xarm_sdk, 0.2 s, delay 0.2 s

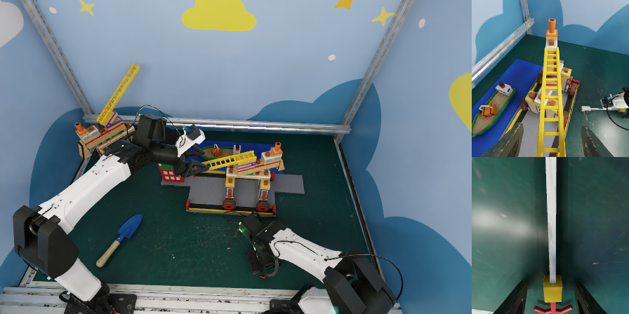R 136 -187 14, -1 -1 -100, 34 -94 1, 46. L 365 18 279, 25 -84 -48, -95 -32 6, 59. Camera -115 -76 901, 62 -1 -78, 3 -100 3
right.set_servo_cartesian([136.1, -186.9, 13.7, 179.4, 0.6, 19.6])
right.set_gripper_position(428)
left.set_servo_cartesian([365.1, 17.7, 278.7, 173.4, -60.8, -65.7])
left.set_gripper_position(547)

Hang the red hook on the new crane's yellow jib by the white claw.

right.set_servo_cartesian([136.0, -187.2, 13.5, 179.5, 0.7, 19.5])
right.set_gripper_position(385)
left.set_servo_cartesian([361.3, 22.3, 293.2, 176.0, -61.5, -66.7])
left.set_gripper_position(555)
